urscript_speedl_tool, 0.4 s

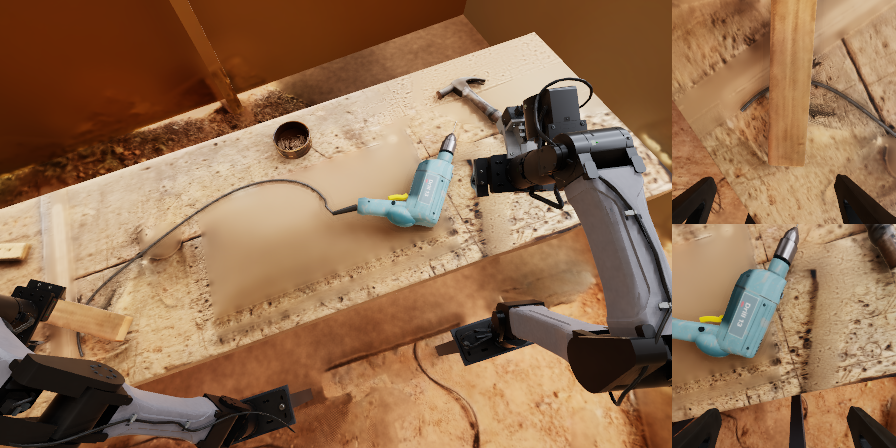R 255 613 341, -9 92 39, 100 7 7, 89. L -678 680 95, -29 96 4, 19 2 98, 88. Camera 855, -9 92 39, 99 10 0

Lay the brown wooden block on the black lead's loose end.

speedl(in_tool([0.000, 0.000, 0.000, 0.00, 0.00, 0.00]), a=5) # right
rq_move(6) # right
speedl(in_tool([0.000, 0.000, 0.002, 0.01, 0.00, 0.00]), a=5) # left
rq_move(10) # left
